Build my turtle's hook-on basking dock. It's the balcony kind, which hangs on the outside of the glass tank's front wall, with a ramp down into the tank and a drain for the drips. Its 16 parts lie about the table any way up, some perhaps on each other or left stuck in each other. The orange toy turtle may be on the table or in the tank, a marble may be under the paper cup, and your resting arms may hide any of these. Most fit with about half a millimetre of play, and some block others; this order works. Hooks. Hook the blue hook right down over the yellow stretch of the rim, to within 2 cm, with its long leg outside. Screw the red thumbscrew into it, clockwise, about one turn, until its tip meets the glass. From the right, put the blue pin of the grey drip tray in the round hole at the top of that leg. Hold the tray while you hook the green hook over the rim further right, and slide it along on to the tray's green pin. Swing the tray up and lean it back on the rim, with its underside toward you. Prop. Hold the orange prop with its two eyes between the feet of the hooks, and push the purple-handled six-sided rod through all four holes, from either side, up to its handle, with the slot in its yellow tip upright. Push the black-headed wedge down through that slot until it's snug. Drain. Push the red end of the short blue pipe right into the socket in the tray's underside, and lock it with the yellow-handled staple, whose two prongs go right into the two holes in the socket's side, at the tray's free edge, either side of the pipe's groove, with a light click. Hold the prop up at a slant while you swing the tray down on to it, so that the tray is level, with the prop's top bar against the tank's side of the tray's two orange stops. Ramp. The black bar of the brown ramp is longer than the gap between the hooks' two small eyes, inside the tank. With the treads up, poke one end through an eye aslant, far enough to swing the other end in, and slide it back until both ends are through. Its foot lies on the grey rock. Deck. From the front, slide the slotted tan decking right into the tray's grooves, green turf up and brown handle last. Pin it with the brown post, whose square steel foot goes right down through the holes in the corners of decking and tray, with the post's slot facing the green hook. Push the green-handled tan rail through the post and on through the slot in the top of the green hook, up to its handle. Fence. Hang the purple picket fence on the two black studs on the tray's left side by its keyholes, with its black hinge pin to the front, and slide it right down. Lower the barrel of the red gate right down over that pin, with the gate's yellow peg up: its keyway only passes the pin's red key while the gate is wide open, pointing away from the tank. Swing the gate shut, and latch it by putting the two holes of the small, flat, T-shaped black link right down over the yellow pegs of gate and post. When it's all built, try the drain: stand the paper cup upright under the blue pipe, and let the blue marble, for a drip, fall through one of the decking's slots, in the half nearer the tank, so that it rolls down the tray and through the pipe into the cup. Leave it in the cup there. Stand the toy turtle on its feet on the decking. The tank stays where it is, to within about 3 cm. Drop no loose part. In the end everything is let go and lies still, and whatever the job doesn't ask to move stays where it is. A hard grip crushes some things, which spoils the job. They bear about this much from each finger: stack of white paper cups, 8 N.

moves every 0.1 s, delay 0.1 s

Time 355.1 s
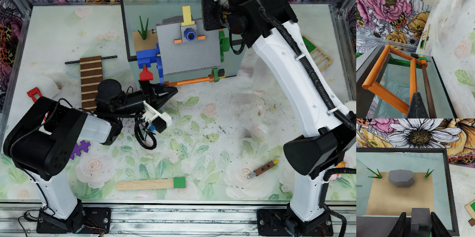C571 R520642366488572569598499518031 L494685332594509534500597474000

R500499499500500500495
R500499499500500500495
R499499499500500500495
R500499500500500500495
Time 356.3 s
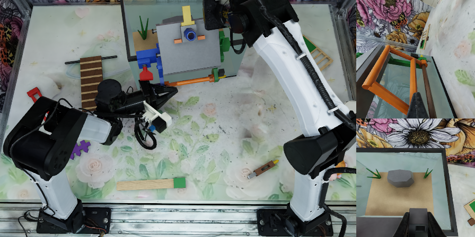C571 R520642366489572569599499517024 L494685332594509534500597474000

R502492488
R504489480499500500500
R505485472498500500500
R508482461
R509482453496500500500
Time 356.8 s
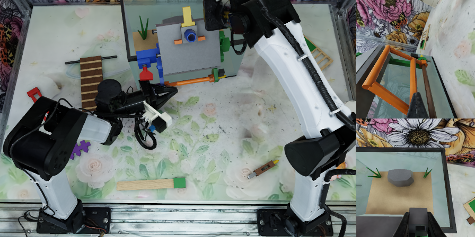C571 R521640363489572569598499517024 L494685332594509534500597474000

R510486449496500500500
R510492449495500499500
R510500451495501499500
R509505452495501499500
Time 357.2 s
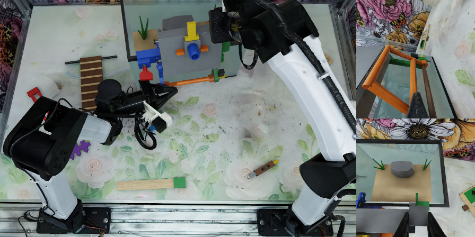C571 R523636350489573567598499518024 L494685332594509534500597474000

R509511454495501499500
R509515455495501499500
R508520458495501500500
R508523461495501500500
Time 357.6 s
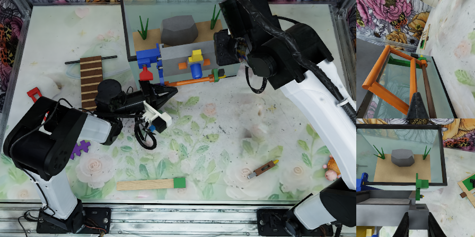C571 R525638336489576564598499518024 L494685332594509534500597474000

R507527466496501500500
R506528469497501500500
R505530473498501500500
R504530478499501500500
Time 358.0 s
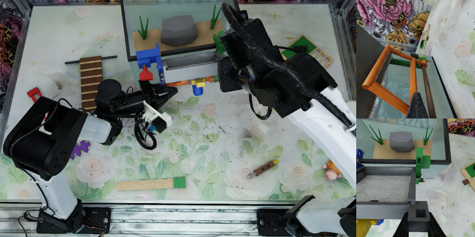C571 R527647325490580559598499518024 L494685332594509534500597474000

R503520487
R502517491501501501500
R501514493
R501513494
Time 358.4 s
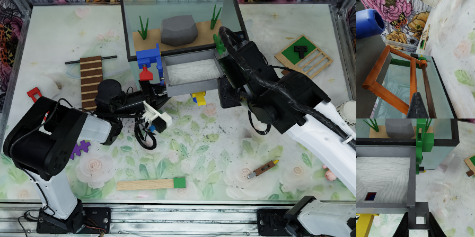C571 R528655321491581557598499518024 L494685332594509534500597474000

R501513495502501501500
R501509497
R501507497503501502500
R501505498503500502500
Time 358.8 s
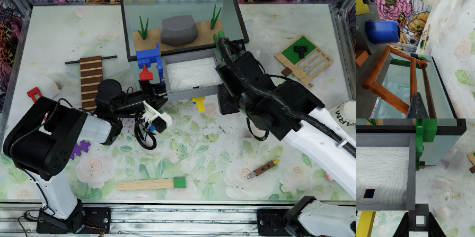C571 R528660319491582556599499517024 L494685332594509534500597474000

R501505498
R501505498
R501507497502500501500
R501507497
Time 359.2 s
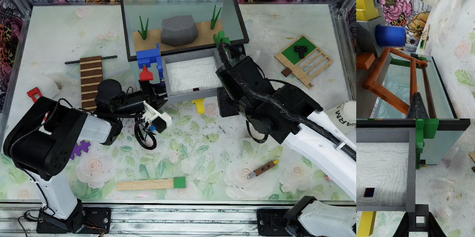C571 R528662319491582556598499517024 L494685332594509534500597474000

R501504497
R501501498
R501498498
R501498498
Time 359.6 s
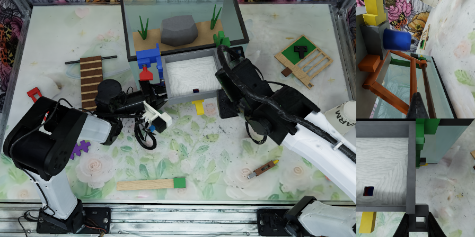C571 R528663319491582556598499517024 L494685332594509534500597474000

R501498498
R501498498
R501498498
R501498498
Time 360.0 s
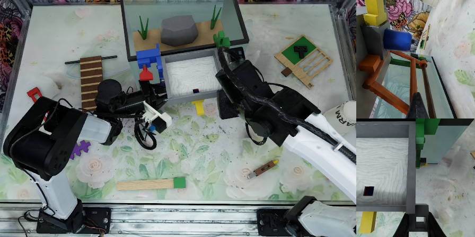C571 R528664318490582557599500517024 L494685332594509534500597474000

R501498499
R501498499
R501498499
R501498499
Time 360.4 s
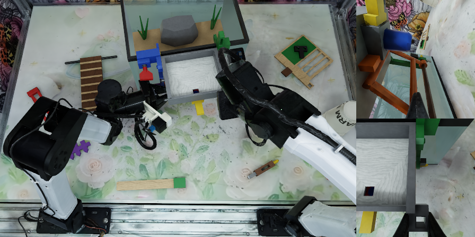C571 R528663318490581558599500517024 L494685332594509534500597474000

R501498499
hold
hold
hold
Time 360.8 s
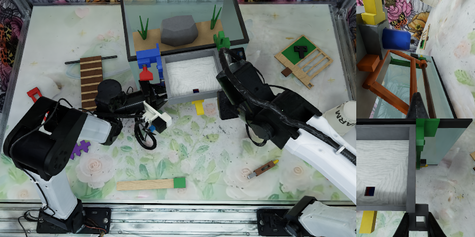C571 R528663318490581558599500517024 L494685332594509534500597474000

hold
R500500500 L500501499
L501502498
L501503497
R500501500501500500500 L501504497
R500503500503500501500 L500505497
R500504500504500501500 L500506497
R500505500505500501500 L500507497
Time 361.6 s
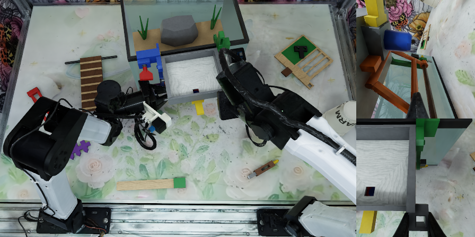C571 R528663318490580560599500517024 L494685332594508534501597475000

R500506500505500501500 L501508497
R500506500505500501500 L501509497
R500507500505500501500 L501509498
R500507500505500501500 L501509498
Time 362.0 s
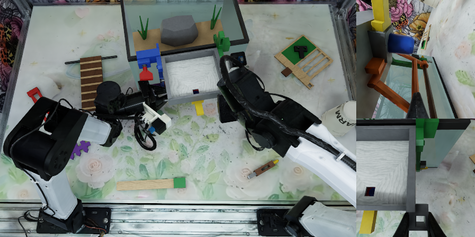C571 R528664318489576564599500517024 L494685331594507534501597476000

R500507500505500501500 L501509499
R500507501505500501500 L501509499
R500507501504500500500 L500509499
R499507501503500500500 L500509499
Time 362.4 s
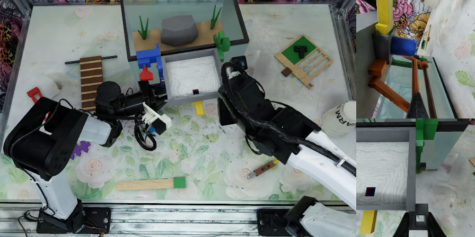C571 R528665318488573568599500517024 L494685331594507534501597476000

R500506501 L500508499
R500505501 L500505499
R500505501 L500502499
R500505501
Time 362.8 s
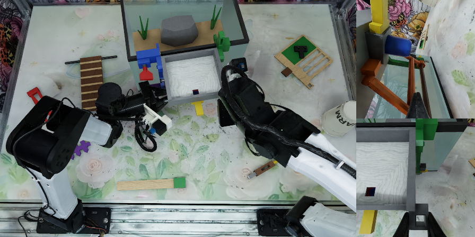C571 R528666318488572569599500517024 L494687331594508534501597475000

R500505501
R500504501
R500504501
R500503501
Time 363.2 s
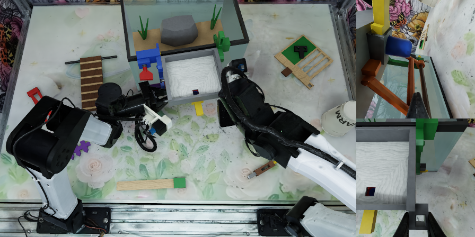C571 R528666318488571569599500517024 L494687331594509534500597475000

R499502501
R499502500
R500502500
R500502501
R500502500
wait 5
R499501500500500500522 L490499496
R500501500500500500522 L479498492
